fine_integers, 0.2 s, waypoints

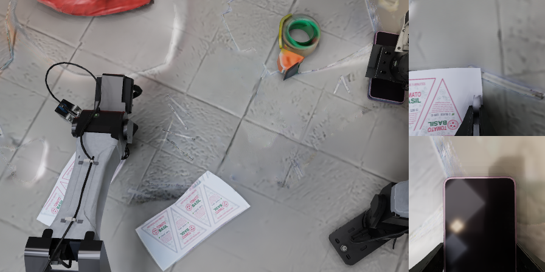R 256 -544 14, 31 -29 -90, -69 -72 0, 77. L 431 62 15, 28 14 -95, 44 -90 0, 8. Camera 114 24 950, 23 -14 -96, -53 -85 0
25637,-54351,1420,27084,-10835,6086,7730,43050,6226,1474,-29559,-6942,-4675,830

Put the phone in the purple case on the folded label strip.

25485,-54149,3642,27215,-10832,5824,3728,42459,6378,1571,-29720,-6991,-3726,0
